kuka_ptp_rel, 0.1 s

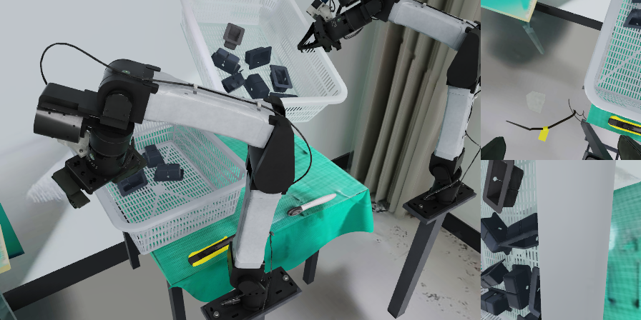R joints 18 96 106 -49 -18 34, 421 -118 336, 60 53 -60, 10 -79 -60, 17. L joints 65 82 101 -89 18 40, 163 537 302, 43 19 -88, 37 -93 -2, 92. Camera -435 606 781, 68 -41 -60, -52 -86 0

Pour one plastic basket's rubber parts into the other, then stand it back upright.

R: PTP_REL {A1 4.84, A2 1.77, A3 2.22, A4 1.98, A5 6.84, A6 2.12}
R: GRIP(0.0)
